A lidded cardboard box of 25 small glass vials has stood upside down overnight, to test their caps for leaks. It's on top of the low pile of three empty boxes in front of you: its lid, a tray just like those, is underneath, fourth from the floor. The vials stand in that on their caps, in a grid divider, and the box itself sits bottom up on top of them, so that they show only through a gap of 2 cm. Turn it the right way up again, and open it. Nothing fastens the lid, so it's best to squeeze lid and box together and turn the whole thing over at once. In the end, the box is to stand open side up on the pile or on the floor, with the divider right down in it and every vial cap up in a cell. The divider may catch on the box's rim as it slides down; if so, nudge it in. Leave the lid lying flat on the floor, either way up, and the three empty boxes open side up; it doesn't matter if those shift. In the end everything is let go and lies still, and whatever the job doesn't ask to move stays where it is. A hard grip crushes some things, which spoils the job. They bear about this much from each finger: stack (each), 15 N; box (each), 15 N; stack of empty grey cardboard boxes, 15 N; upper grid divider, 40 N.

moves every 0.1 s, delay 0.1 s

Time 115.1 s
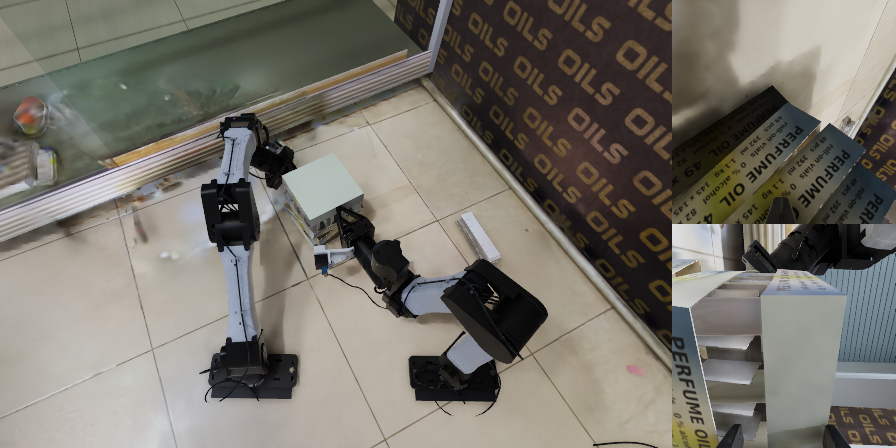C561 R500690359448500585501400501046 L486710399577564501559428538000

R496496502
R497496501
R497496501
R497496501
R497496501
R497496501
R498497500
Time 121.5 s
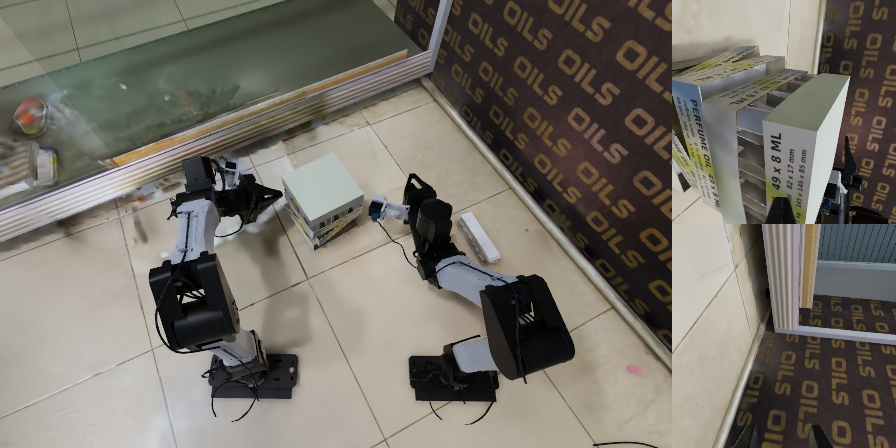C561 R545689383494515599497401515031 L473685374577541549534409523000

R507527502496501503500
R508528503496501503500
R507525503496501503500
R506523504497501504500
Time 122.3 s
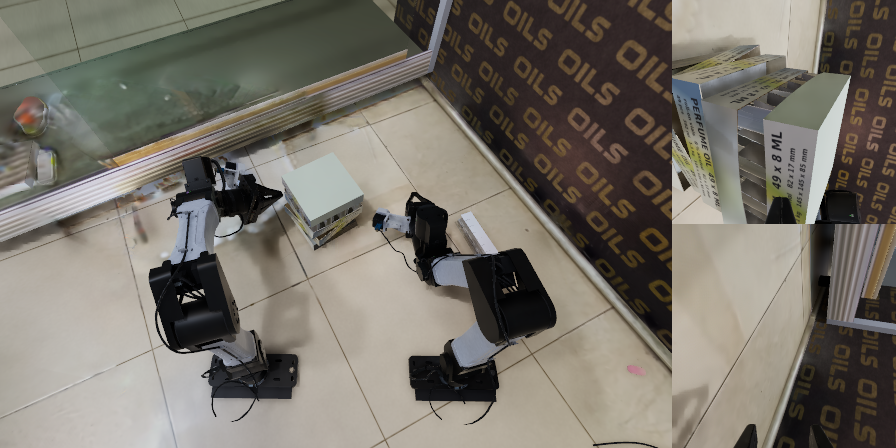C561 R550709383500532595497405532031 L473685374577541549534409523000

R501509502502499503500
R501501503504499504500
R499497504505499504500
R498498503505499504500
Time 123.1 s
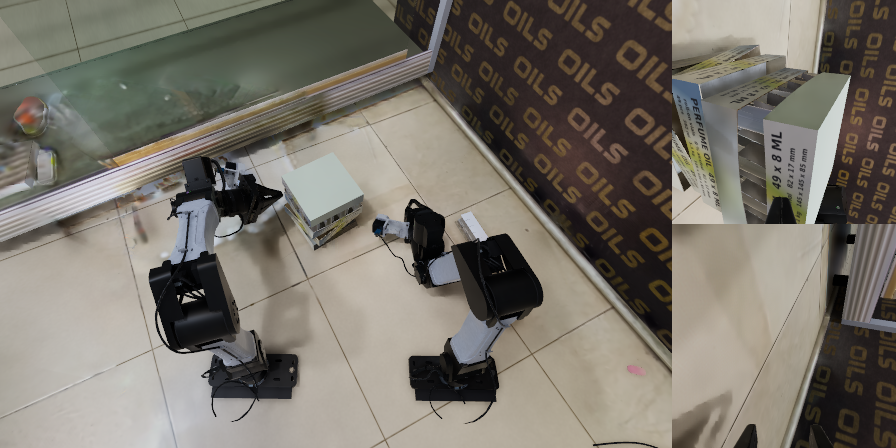C561 R551718383500534594497406534031 L473685374577541549534409523000

R498493502505499504500
R498491502505499504500
R498491502505499503500
R498492502505499503500
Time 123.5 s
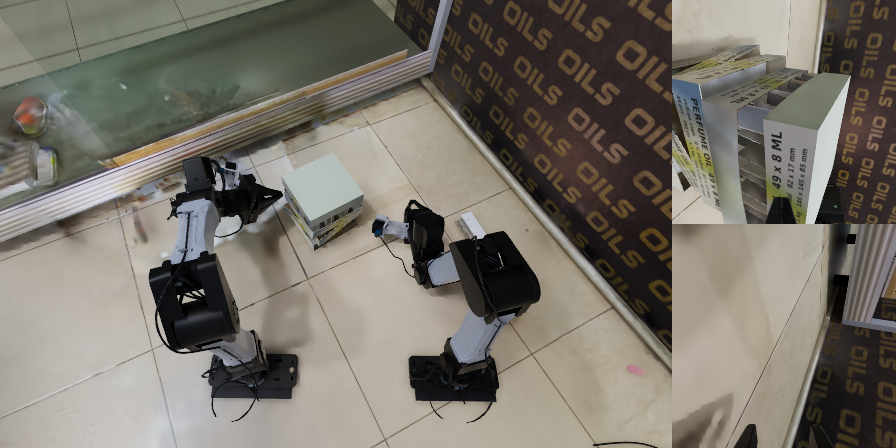C561 R551718383500534594498406534031 L473685374577541549534409523000

R498492502504499503500
R498494502503499503500
R499496501502499502500
R500498501
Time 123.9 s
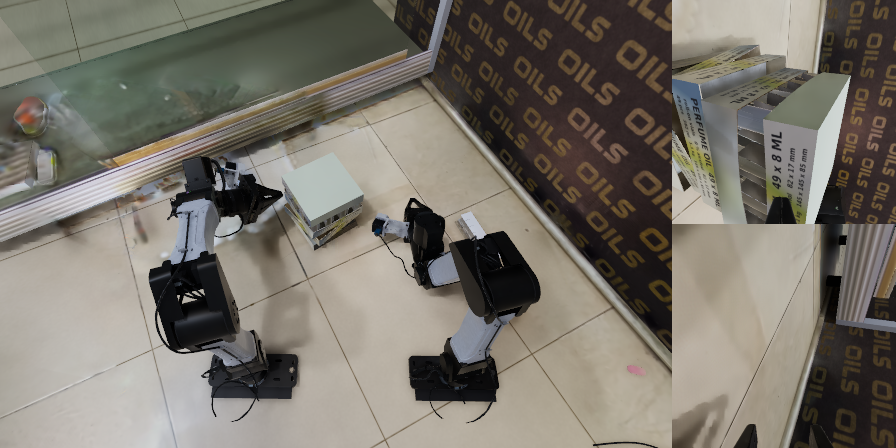C561 R550716383499531595499405531031 L473685374577541549534409523000

hold
hold
hold
hold
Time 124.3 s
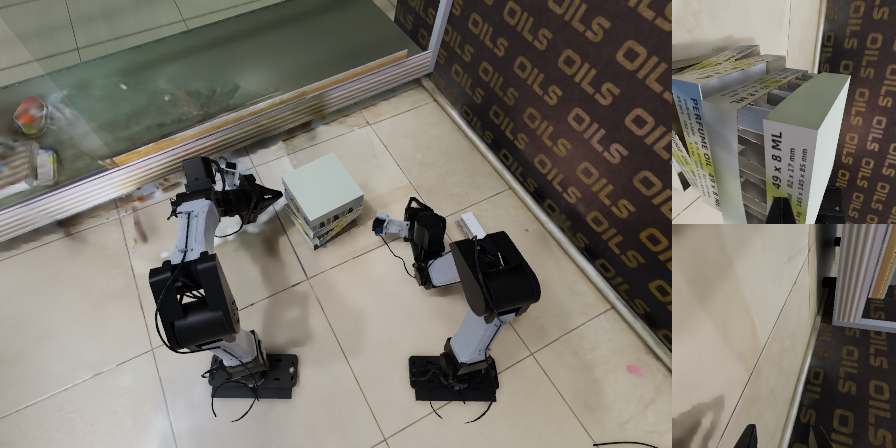C561 R550716383498530596500404530031 L473685374577541549534409523000

R492494494502498500515
R483488489504495501515
R469475481508491502508
R457459476513487503500
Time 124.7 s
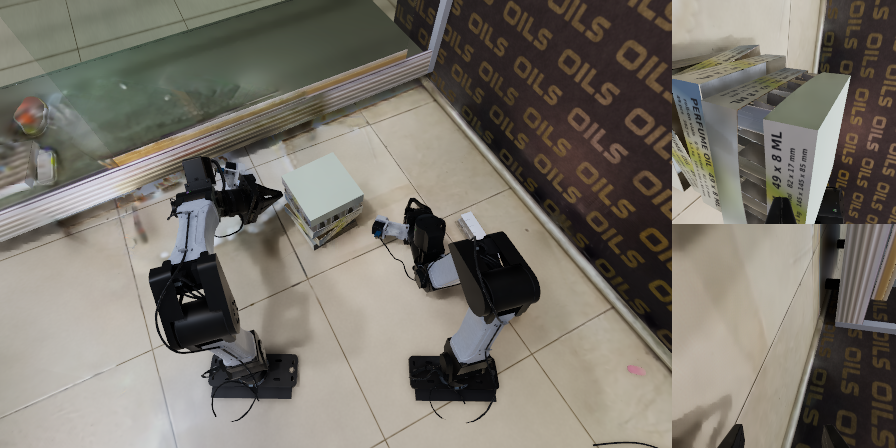C561 R549717381497530595499405530045 L473685374577541549534409523000

R450445474517485504500
R450443473519485505500
R451446472518486504500
R452451471516486503500
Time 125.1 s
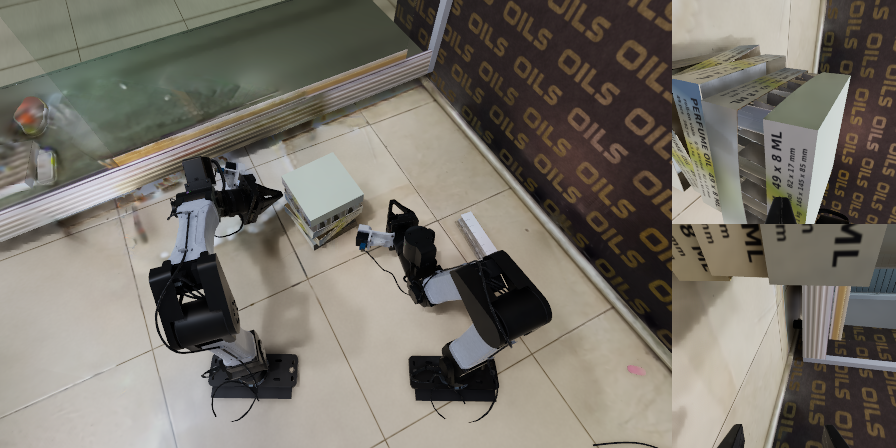C561 R532704372478517596500401517045 L473685374577541549534409523000

R457458474514488502500
R463464478512490502500
R473474484509493501500
R477480488507494501500
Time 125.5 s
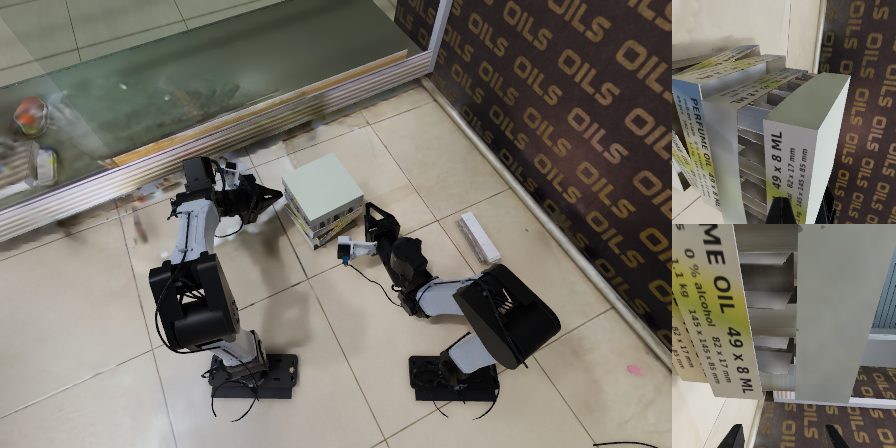C561 R517694364462505592501400506045 L473685374577541549534409523000

R479480491506495501500
R479480492506495501500
R480481494506496502500
R487482498505498502500
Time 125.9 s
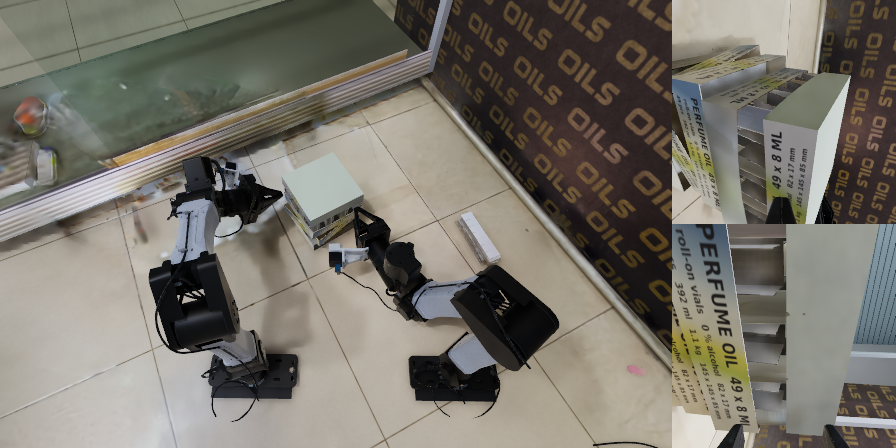C561 R510693360455503589500400504045 L473685374577541549534409523000

R488485499505498501500
R489487499504498501500
R487488498504497500500
R486489498503497501500
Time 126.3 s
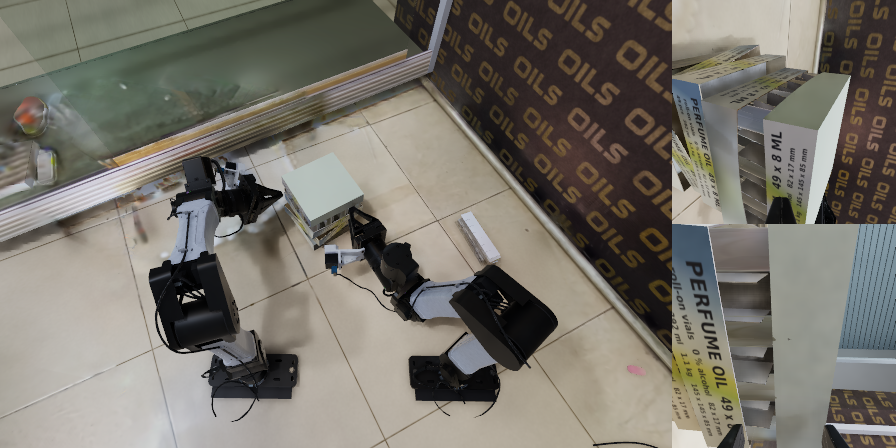C561 R507692359453502588501400503045 L473685374577541549534409523000

R486489498503497501500
R485490497503497501500
R488489498503498501500
R491489499503498501500
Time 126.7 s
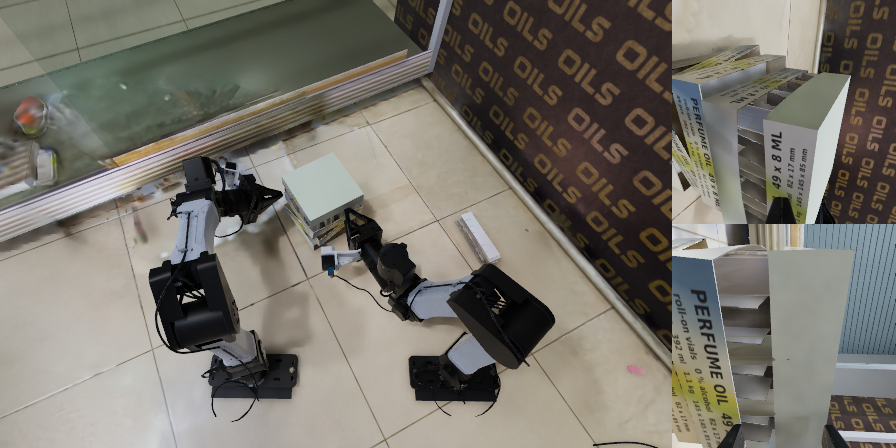C561 R505692358451502587501400502045 L473685374577541549534409523000

R493488501503499501500
R494489501503499501500
R495489501503500501500
R495490501503500500500
R496491500
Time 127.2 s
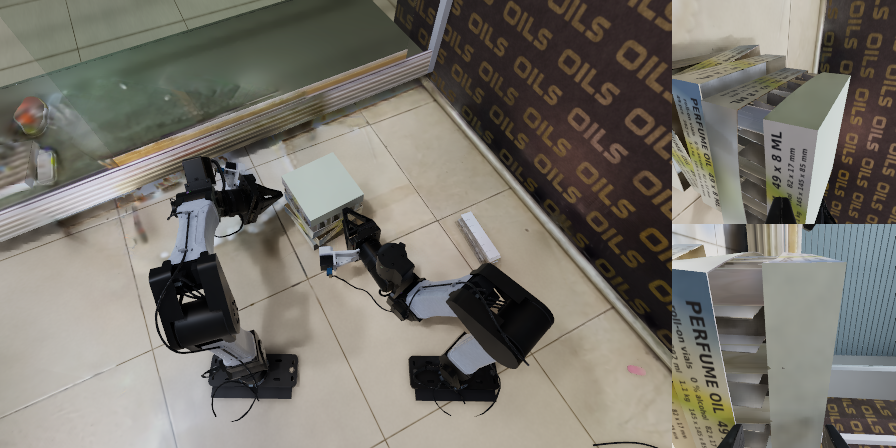C561 R504691358450501587501400502045 L473685374577541549534409523000

R497494500
R499498500
hold
hold
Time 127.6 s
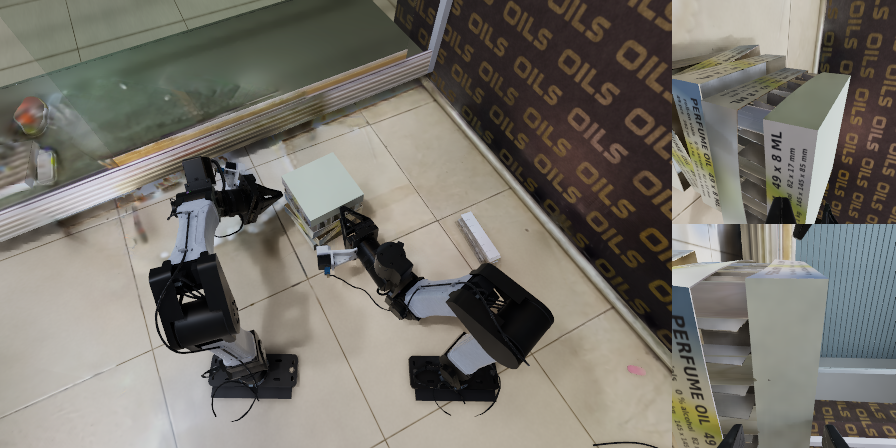C561 R502689358449499586501400500045 L473685374577541549534409523000

hold
R499499503
R496499505
R495500506
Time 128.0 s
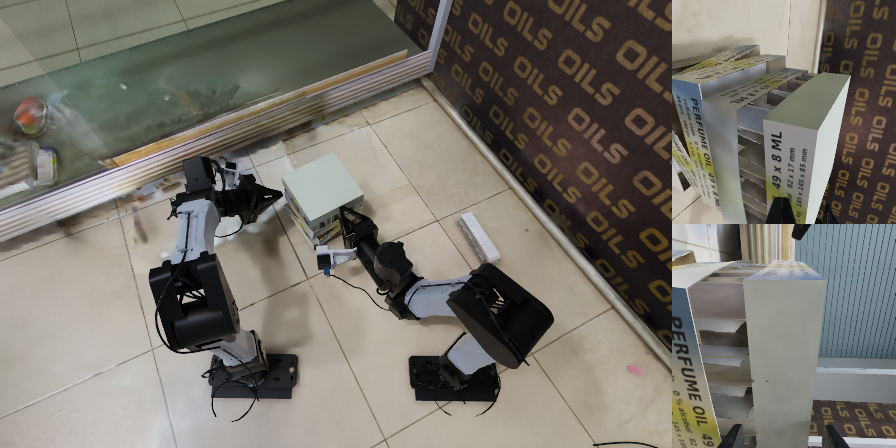C561 R502688358449498586501400499045 L473685374577541549534409523000

R494504507
R494508507
R494508507
R495508506
